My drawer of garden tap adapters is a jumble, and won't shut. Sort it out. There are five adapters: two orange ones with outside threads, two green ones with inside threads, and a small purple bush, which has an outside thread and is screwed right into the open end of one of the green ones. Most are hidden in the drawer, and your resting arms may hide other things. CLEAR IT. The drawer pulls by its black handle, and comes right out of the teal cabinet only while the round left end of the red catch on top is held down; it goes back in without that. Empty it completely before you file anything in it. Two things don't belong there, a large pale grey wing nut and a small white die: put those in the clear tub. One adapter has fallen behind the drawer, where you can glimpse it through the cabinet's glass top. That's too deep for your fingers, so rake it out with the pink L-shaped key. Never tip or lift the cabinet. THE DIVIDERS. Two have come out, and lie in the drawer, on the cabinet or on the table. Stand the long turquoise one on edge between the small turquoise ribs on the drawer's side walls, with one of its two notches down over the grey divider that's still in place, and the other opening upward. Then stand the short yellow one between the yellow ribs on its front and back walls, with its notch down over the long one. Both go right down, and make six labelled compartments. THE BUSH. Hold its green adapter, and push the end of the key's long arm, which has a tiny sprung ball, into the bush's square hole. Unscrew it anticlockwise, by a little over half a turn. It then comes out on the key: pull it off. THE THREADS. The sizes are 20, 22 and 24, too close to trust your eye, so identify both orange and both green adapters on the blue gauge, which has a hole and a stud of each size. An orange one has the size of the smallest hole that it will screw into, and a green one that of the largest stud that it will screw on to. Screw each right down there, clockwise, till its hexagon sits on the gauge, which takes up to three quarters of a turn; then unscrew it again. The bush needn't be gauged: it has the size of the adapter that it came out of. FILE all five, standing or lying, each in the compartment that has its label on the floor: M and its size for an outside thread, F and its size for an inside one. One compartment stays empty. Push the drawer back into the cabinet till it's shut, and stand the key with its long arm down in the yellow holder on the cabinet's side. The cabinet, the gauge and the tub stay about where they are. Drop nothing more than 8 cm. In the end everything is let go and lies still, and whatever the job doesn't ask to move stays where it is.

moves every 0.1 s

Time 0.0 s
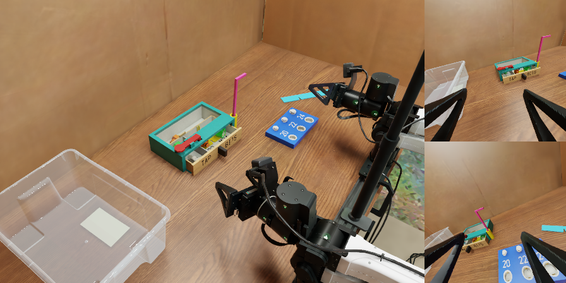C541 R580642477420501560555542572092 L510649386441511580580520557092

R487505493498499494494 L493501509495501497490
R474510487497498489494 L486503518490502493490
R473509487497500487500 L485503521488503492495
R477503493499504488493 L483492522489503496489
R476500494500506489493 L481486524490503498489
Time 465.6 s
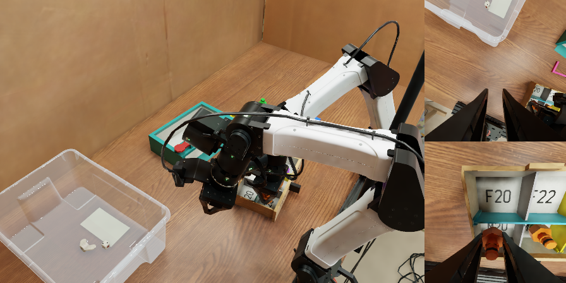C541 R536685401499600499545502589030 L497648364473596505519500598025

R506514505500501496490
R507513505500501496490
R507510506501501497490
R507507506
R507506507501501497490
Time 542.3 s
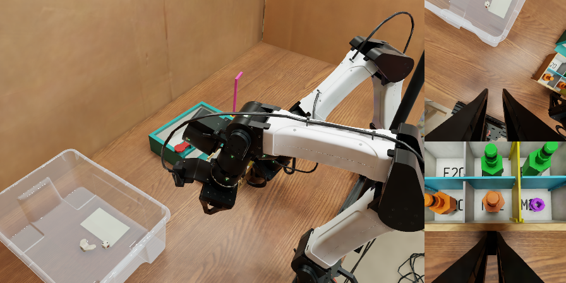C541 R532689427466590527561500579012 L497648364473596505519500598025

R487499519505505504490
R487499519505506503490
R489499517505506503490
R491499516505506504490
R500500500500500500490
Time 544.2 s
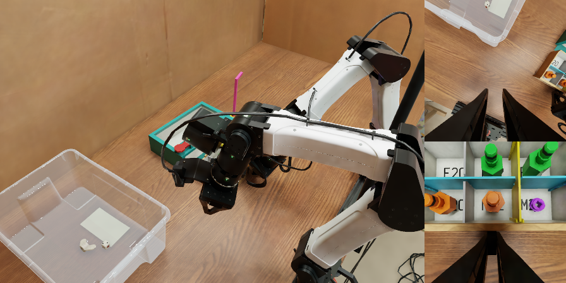C541 R530689429466590527562500579012 L497648364473596505519500598025

R489495514503506503490
R489495514503505503490
R489495514503505504490
R490496513503505504490
R490496513503505504490
R490496513503505504490
R490496513503505504490
R490496513503505504490
R490496513503505504490
R490496513503505504490
R490496513503505504490
R495495512503505504490
R498494511503505504490
R499494511504505504490
R501493509504505504490
R502493508504505504490
R503493506504505504490
R504493504505505504490
R504493502505505504490
R504493503505506504490
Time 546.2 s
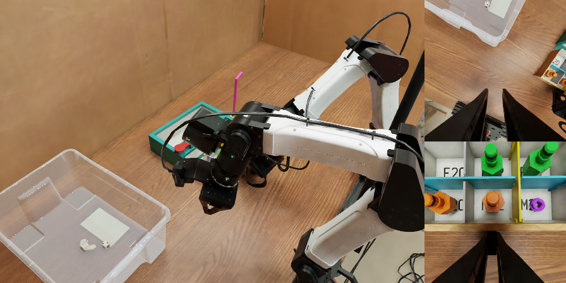C541 R529689430466590527563500578012 L497648364473596505519500598025

R504493503505505504490
R503493504505505504490
R503493504505505504490
R503493504505505504490
R503493504505505504490
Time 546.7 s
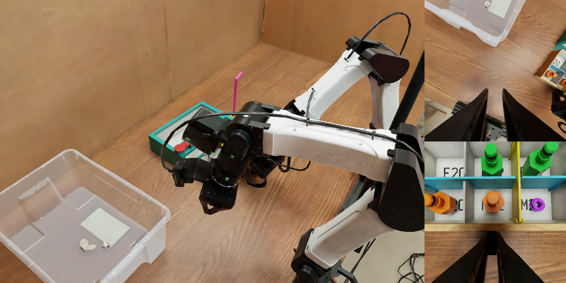C541 R530689429466590528564500577012 L497648364473596505519500598025

R502493505505504504490
R501493506504503503490
R500493506504502503490
R498493506504501502490
R497493505503500502490
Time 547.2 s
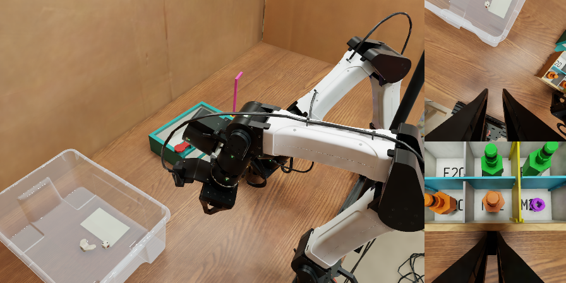C541 R531689429466589531566499575012 L497648364473596505519500598025

R496494504502500502490
R496494503
R497495502
R497495500
R497496499
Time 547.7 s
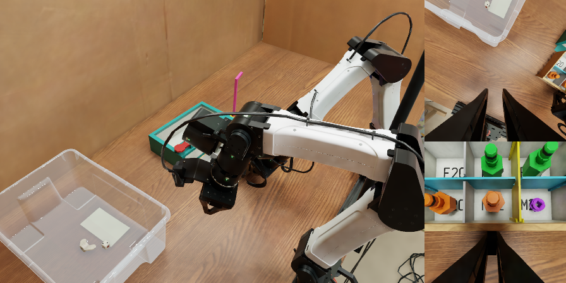C541 R531688430466588534566497575012 L497648364473596505519500598025

R497496498
R497497498
R497497497
R498498497
R498499498
R498499498
R498500498
R498500498
R498500498
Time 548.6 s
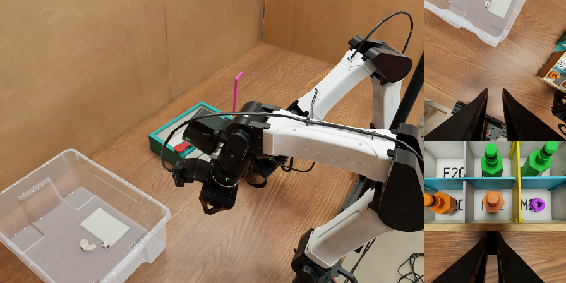C541 R531688430465588534566497575012 L497648364473596505519500598025

R498500498
R498499499
R498499499
R498499499
R498499499
R495499500
R492499501
R490499500499500500490
R490500501
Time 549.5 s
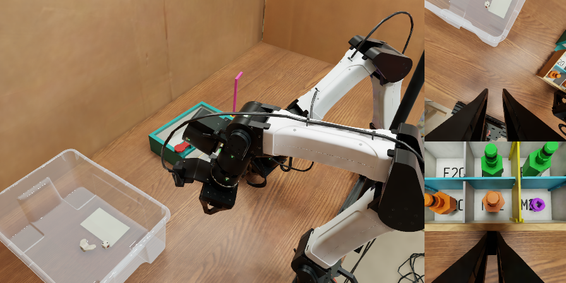C541 R530687430464588532566499576012 L497648364473596505519500598025

R492504504499500498490
R495507507499500496490
R495508507499500495490
R495509507500500495490
R495511507500499495490
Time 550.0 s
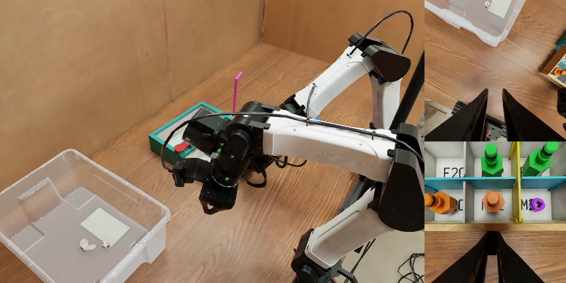C541 R526685431463588530566502575012 L497648364473596505519500598025

R496513506501499495490
R496513507501499495490
R496513507501499495490
R496512508501499495490
R495512508501499495490
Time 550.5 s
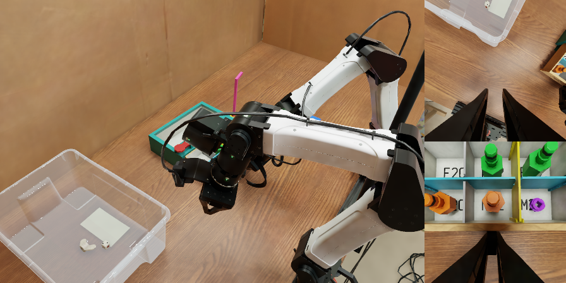C541 R524685433464588530566501575012 L497648364473596505519500598025

R495512508501499495490
R494513508501500496490
R493512510501500497490
R491512512501500497490
R490512513501500497490
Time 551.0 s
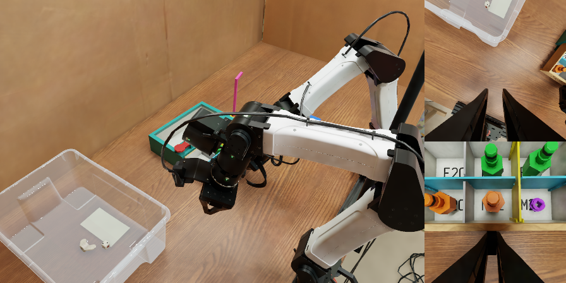C541 R524685433465589530565500576012 L497648364473596505519500598025

R488512515501500497490
R487512518
R500500500500500500490
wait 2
R500501502
R501501500
R503501499
R504503499
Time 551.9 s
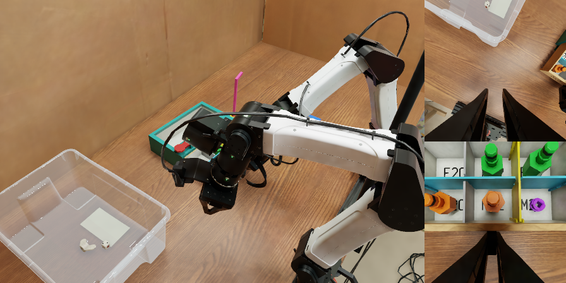C541 R524685433466589529565500576012 L497648364473596505519500598025

R505504500500500499490
R506505502
R506506503
R507508502501500498490
R508508503501500497490
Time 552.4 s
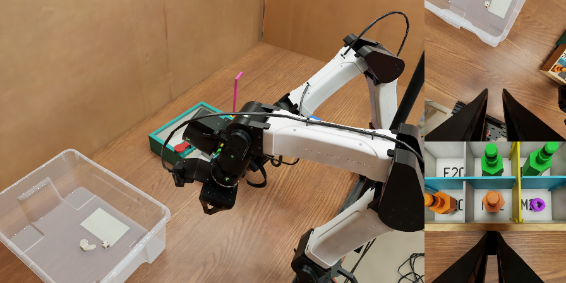C541 R524686433465589529565501576012 L497648364473596505519500598025

R508509504501500497490
R508511505502500497490
R508510504502500497490
R508509504502500496490
R508508504502500496490
R507508504502500497490
R507508504502500497490
R507508504502500497490
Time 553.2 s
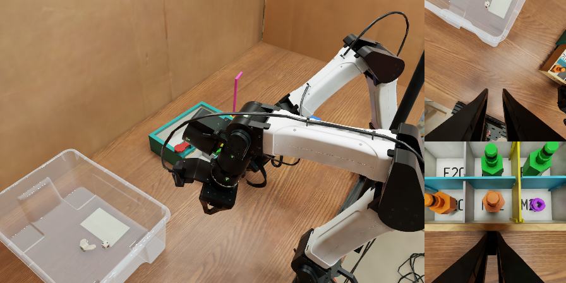C541 R525686433465589529565501576012 L497648364473596505519500598025

R507507504501500497490
R505506504
R503505503
R502504502
R501503501
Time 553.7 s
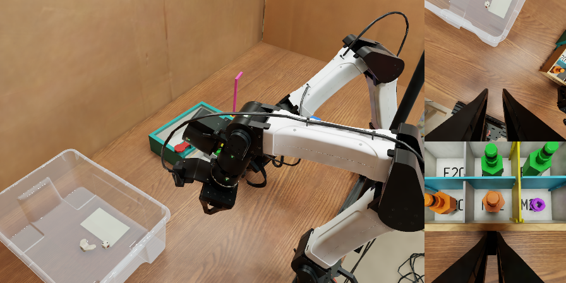C541 R526687434467589530565499576012 L497648364473596505519500598025

R501503501
R501503501
R501503501
R501503500
R501503500
R501503500
R501502500
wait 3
R498500500
R496499502
R495499503
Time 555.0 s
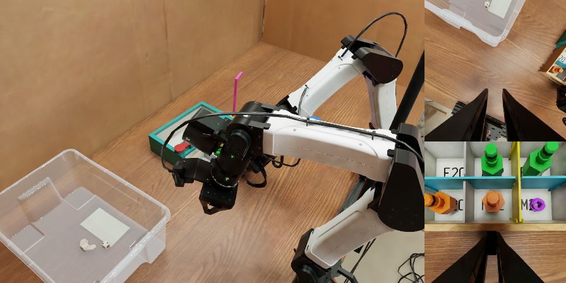C541 R526688434468590530565498576012 L497648364473596505519500598025

R493497503
R492497504
R490497505
R489497505
R489497504
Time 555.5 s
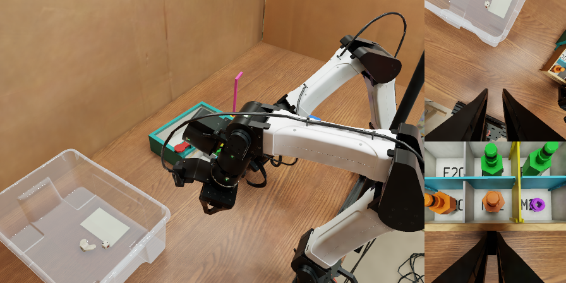C541 R525688436468590531565497576012 L497648364473596505519500598025

R489497503
R489497503
R488497504
R489497504
R488497505
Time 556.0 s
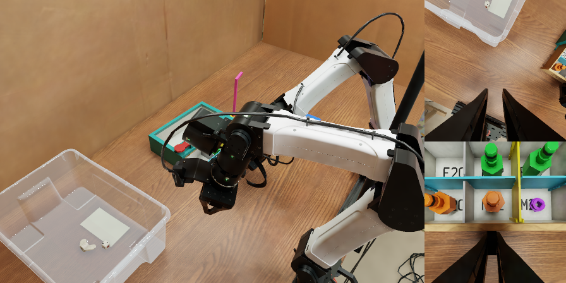C541 R523688437468589531565497576012 L497648364473596505519500598025

R488497505
R487497506
R486497507
R486498508
R485498509
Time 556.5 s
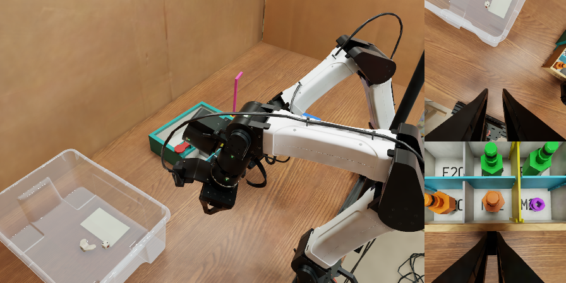C541 R522688438468590530565498576012 L497648364473596505519500598025

R484498510
R485498509
R485498510
R484497511
R484498511
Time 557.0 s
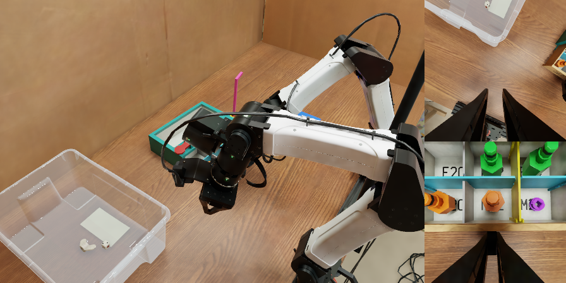C541 R520688440468590529565498576012 L497648364473596505519500598025

R482498512
R484498510
R487498507
R488498507
R488498507
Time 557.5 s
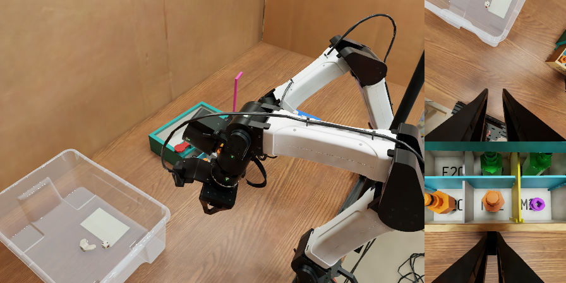C541 R517688443468590530565498576012 L497648364473596505519500598025

R488498506
R490498505
R492498503
R493498502
R493498502
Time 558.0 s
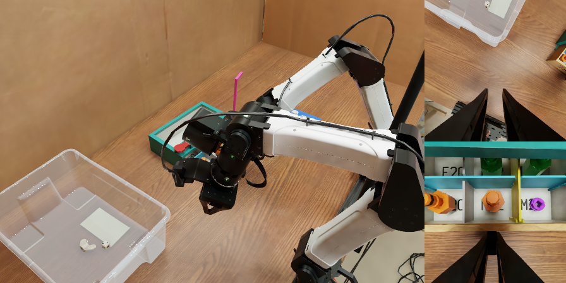C541 R515688444468590530565498576012 L497648364473596505519500598025

R493498502
R494498501
R496497499
R498498498
R498498498
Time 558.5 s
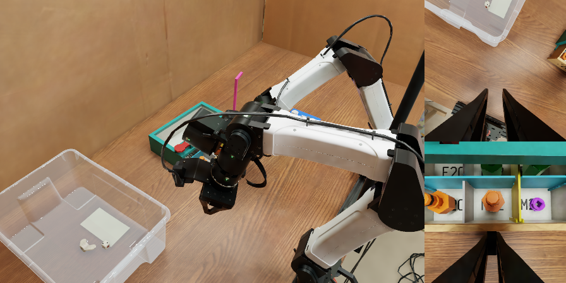C541 R514688445468590530565498576012 L497648364473596505519500598025

R498498498
R498498498
R498498498
R499498498
R499498498
R499498498
R499498498
R499498498
R499498498
R499498499
R499499499
R499498499
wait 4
R497499501
R495499504
R494499504
R492499506
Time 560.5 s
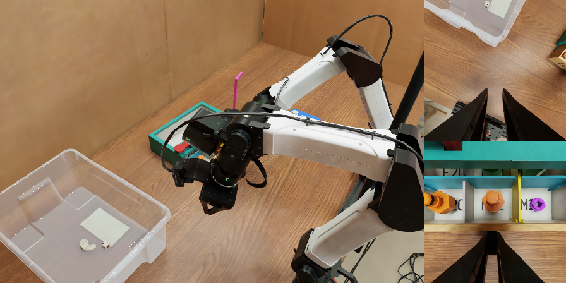C541 R514688445468590530566499575012 L497648364473596505519500598025

R492501507
R492501507
R492502508
R491502508
R492502508
